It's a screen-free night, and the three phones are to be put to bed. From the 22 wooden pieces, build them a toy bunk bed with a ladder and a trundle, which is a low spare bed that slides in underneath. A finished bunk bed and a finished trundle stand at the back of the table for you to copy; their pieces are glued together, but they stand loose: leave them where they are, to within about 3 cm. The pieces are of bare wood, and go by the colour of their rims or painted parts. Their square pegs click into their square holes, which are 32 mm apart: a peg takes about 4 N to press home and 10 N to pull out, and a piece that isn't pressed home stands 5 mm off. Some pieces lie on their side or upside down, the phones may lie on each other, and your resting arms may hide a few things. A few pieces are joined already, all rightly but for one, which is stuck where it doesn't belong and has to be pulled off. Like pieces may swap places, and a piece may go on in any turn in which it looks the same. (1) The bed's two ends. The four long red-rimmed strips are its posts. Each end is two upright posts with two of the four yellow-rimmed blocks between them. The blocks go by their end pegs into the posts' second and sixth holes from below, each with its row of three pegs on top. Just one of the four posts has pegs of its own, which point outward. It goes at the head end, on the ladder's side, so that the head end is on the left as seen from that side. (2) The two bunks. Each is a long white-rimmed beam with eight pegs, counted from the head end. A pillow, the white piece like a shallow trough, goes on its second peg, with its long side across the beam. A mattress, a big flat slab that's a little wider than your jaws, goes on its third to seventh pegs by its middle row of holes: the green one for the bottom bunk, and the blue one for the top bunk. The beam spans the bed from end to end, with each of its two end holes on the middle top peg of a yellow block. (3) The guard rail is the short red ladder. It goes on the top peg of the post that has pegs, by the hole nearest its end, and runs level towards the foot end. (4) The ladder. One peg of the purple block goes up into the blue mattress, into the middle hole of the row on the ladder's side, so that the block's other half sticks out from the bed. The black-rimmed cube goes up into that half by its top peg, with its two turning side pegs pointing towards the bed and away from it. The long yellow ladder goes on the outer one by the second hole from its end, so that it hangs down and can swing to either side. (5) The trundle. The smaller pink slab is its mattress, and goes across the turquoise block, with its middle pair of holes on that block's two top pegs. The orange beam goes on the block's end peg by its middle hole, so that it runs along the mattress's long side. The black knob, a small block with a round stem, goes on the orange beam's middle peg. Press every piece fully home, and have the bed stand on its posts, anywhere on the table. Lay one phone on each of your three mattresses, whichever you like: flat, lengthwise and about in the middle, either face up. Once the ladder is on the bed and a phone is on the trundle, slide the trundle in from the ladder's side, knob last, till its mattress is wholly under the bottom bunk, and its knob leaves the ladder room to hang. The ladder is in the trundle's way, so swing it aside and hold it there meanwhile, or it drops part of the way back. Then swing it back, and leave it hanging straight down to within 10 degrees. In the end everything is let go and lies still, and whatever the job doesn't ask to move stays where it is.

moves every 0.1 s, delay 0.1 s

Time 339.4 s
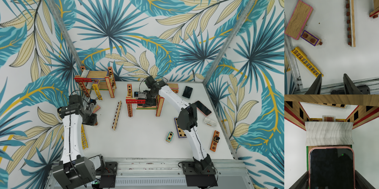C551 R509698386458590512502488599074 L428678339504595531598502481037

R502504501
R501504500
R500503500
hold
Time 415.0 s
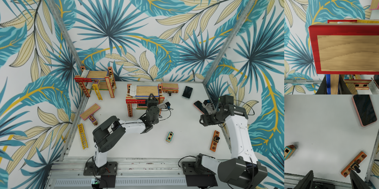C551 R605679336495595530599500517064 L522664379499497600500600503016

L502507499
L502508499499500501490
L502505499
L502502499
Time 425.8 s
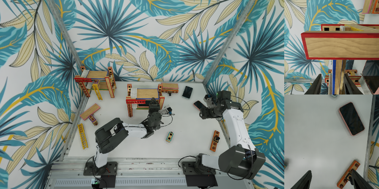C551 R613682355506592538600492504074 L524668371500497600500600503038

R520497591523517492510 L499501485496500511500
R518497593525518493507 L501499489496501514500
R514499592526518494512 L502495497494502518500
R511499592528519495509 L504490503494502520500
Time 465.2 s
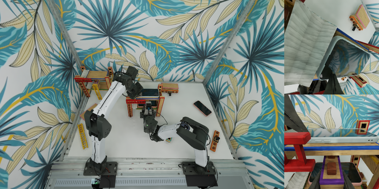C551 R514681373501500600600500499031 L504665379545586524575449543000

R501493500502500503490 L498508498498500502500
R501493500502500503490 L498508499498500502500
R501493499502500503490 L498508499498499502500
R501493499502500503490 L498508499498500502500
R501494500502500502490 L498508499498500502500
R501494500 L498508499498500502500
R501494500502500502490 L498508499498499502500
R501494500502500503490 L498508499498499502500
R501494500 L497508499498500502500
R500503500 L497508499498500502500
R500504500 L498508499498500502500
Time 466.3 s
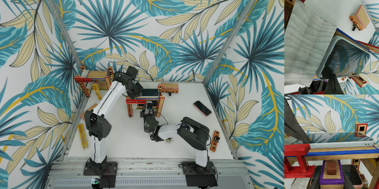C551 R514679373500498600600503500031 L504665379545586524575449543000

R500503500 L498508498498500502500
R500503500 L498508498498500502500
R500503500 L498508499497500502500
R500503500 L498508499498500502500
R500503500 L498508499498500502500
R500503500 L498508499498500502500
R500503500 L498508499498500502500
R500503500 L498508499
R500501500498501497490 L498508499498500502500
R501500500498501495490 L498508499
R501500500498501495490 L498508499
R501499500498500496490 L498508499498500502500
R500488500500500501490 L494516496494499504500
R500478499502500505490 L491524493491499507500
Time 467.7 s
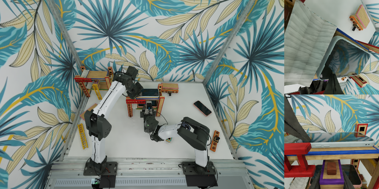C551 R514679373500498600600501500031 L504665379545586524575449543000

R500477499503500505490 L491525492491499507500
R501471499505500508490 L489530489489499509500
R502468500506500510490 L487534487487499510500
R502463500507500513490 L486538486486499511500
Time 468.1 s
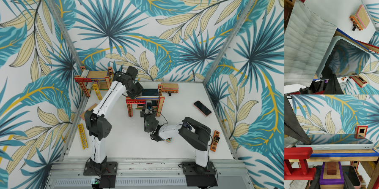C551 R515678373500498600600500500031 L504665379545586524575449543000

R502463499507500514490 L486538486486499511500
R502459499508500515490 L485540484485499512500
R502456499509500517490 L485542483484499512500
R503454499509500518490 L484545482483498513500
R503451499510500519490 L483547482482498514500
R503448499511500520490 L482548481482498514500
R503445499511500521490 L481549481481498515500
R503445499511500521490 L481549481481498515500
R503445499511500521490 L481549481481498515500
R503445499511500521490 L481549481481498515500
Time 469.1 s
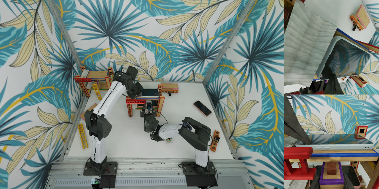C551 R515678373500498600600499500031 L504665379544586524575450543000

R503445499511500521490 L481549480481498515500
R503446499511500521490 L481549480481498514500
R503446499511500521490 L481549480481498514500
R503447499512500520490 L482549480481499515500
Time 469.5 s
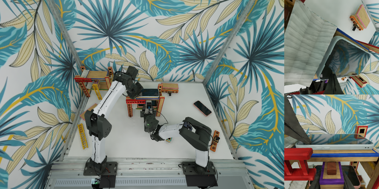C551 R515678373500500600600499500031 L504665379544586524575450543000

R503448499512501520490 L482549480481499515500
R503449499512501520490 L482549480481498514500
R504450499512500520490 L481549480481498514500
R504451498513500520490 L481549479481498514500
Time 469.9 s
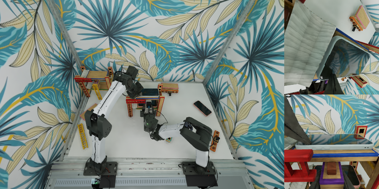C551 R514677373501501600600499499031 L504665380544586525575449543000

R504452498513500520490 L482550478481499514500
R504452498513500521490 L482550478480499514500
R504452498513500521490 L482550478480499515500
R504453498514500520490 L482551478480499515500
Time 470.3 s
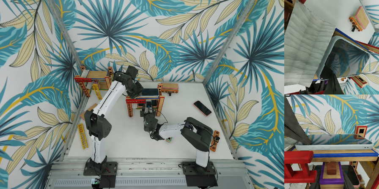C551 R514677373501501600600499499031 L504665380544586525575449543000

R504453498514500520490 L482550478480499515500
R505453498514500521490 L481550478480499515500
R504453498514500521490 L481551478480499515500
R504453497514500521490 L481551478480499515500
R504453498514500521490 L481551478480499515500
R505453498514500521490 L481551478480499515500
R505453498514500521490 L481551478480499515500
R504453498514500521490 L481551478480499515500
R500500500500500500490 L500500500500500500500
hold
L499505498
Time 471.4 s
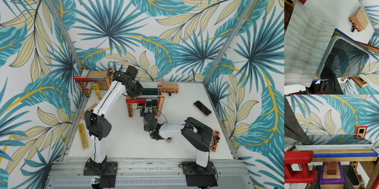C551 R514676374501502600600498499031 L503664380545586526574448543000

R501501499 L499507497
R500503498502500502490 L499508496497500502500
R500503498502500503490 L499508496497500502500
R501506498503500503490 L498512495496500502500
R501509498503500503490 L497515494495500503500
R501511497504500503490 L497517493494501504500
R502514497504500504490 L497520492493501504500
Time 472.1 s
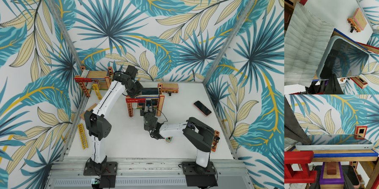C551 R515676374501503600600497499031 L503664381545585527574448542000

R502516496505500504490 L496523490492501505500
R503519496505501504490 L496525489491501505500
R502519496505501504490 L496525490491501505500
R503518496504500504490 L496524490491501505500
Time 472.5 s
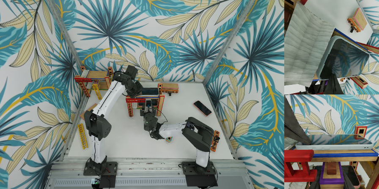C551 R515676374501501600600497499031 L504664381545585527574448542000

R503517496503500504490 L495524490491501505500
R502517496503500504490 L495524490491501505500
R502517496503500504490 L496524490491501505500
R502517496503500504490 L495524490491501506500
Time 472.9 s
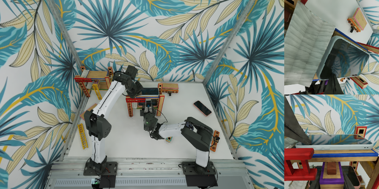C551 R515676374502500600600498498031 L504664380545585526574448542000

R502516496502500504490 L495523490491501506500
R502514497502500503490 L494522491492500506500
R501511498 L494521492493500505500
R501510499 L494520493493500505500
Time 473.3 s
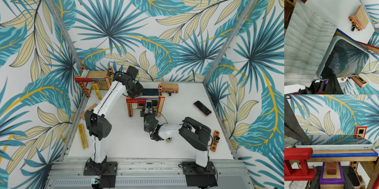C551 R515677373502498600600500498031 L504665379545586524575449543000

R501509500 L494520494494500505500
R501509501 L494519495494500505500
R501508501 L495519495494500505500
R501508501 L494519495494500505500
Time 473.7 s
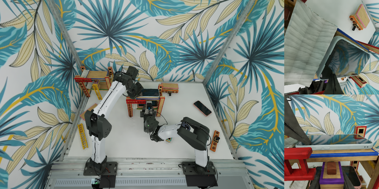C551 R515678373502496600600502498031 L504665379545586524575449543000

R500507500 L494519495494500505500
R500507500 L494519495494500505500
R500507500 L495519495494500505500
R500507500 L495519495494500505500
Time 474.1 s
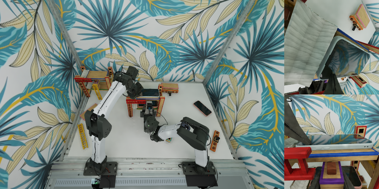C551 R515678373502496600600502499031 L504665379545586524575449543000

R500507500 L494519495494500505500
R500507500 L494519495494500505500
R500507500 L494519495494500505500
R499507500 L494519495494500505500
R499507500 L494519495494500505500
R500507500 L494519495494500505500
R500506500 L495519495494500505500
R500500500500500500490 L500500500500500500500
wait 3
R500500500500500500523 L500496502501500500500
R500500500500500500523 L500491503502500500500
R500501500500500499521 L500491503
R500509501497501490500 L500491503
R500512501496501488500 L500491503503500499500
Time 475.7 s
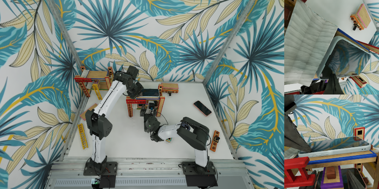C551 R515675372501492600599513500052 L504665379544587522575450544000

R500512501496501488500 L500491503503500499500
R500512501496501489500 L500491503503501499500
R500511500496501490500 L500491503504501499500
R500509500497501492500 L500492503504501499500
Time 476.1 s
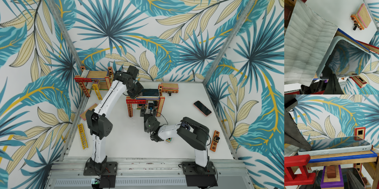C551 R515676372501494600600508500052 L504665379544587522575451544000

R500506500498501495500 L500492503504500499500
R501504500 L500492503504500499500
R502502500 L500492503504500499500
L500493503503500499500
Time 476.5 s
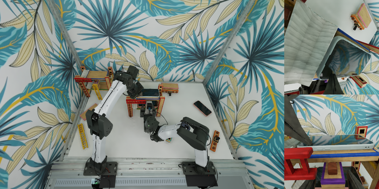C551 R514677373500496600600503500052 L504665379544587522575451544000

L500493502
L500493502
L500493502
L500493502
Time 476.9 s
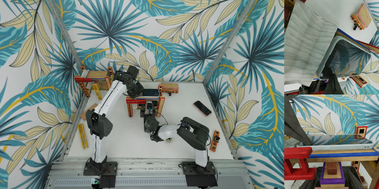C551 R515677373501496600600503499052 L504665379544587522576451543000

L500493502
L500494502
L501494501
L502494500
L502494500
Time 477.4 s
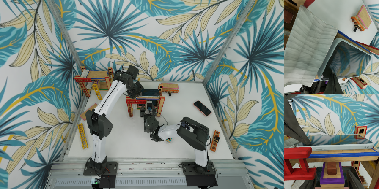C551 R515677373501496600600503499052 L503665379542588523576452543000

L503494499
R502500491500502501500 L498487494499501499500
R504499481500504501500 L493480488497502500500
R504499474500504501500 L488477487498503501500
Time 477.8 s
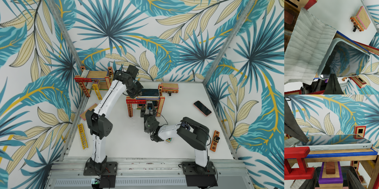C551 R516678371503496600600503497052 L503660379543586526575450542000

R501497467 L484487487496503503500
R499496466501499501500 L474498487495504506500
R499494467500498500500 L466498488497504508500
R500490478 L451496487499503510500
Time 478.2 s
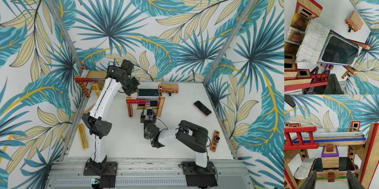C551 R515682361502497600600501498052 L495652377541587528577450539000

R500487488 L440489483502502511500
R501487496 L430489481504502512514
R501490497 L426494480504502514511
R500490497 L426514486499502516516
